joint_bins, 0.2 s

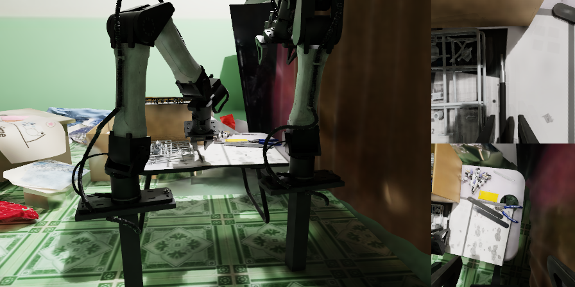R joints -14 78 98 -83 -7 -12, 281 -269 302, 49 1 -87, -1 -100 -1, 94. L joints -49 98 52 -19 -20 -37, 287 -20 32, 52 -9 -85, -13 -99 2, 24. Camera -696 211 315, 93 -27 -26, -28 -96 -1

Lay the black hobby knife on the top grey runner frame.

128 128 128 128 128 128 255 128 131 128 128 128 128 66
